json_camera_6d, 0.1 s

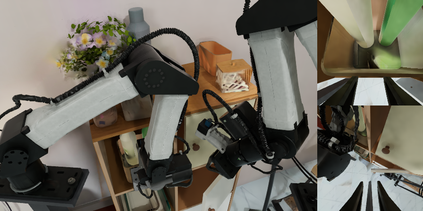R 152 162 626, -39 43 82, 67 -48 57, 29. L -46 232 753, -21 23 95, 95 -18 25, 54. Camera 410, -6 -80 -60
{"right": {"position": [0.152, 0.162, 0.626], "rotation": [-0.632, -0.769, 0.099, 0.670, -0.478, 0.568], "gripper": 0.029}, "left": {"position": [-0.046, 0.232, 0.753], "rotation": [-0.229, -0.956, 0.183, 0.951, -0.180, 0.253], "gripper": 0.054}}

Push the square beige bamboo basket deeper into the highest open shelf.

{"right": {"position": [0.152, 0.162, 0.626], "rotation": [-0.632, -0.769, 0.099, 0.670, -0.478, 0.568], "gripper": 0.030}, "left": {"position": [-0.046, 0.234, 0.752], "rotation": [-0.233, -0.954, 0.189, 0.950, -0.182, 0.253], "gripper": 0.055}}
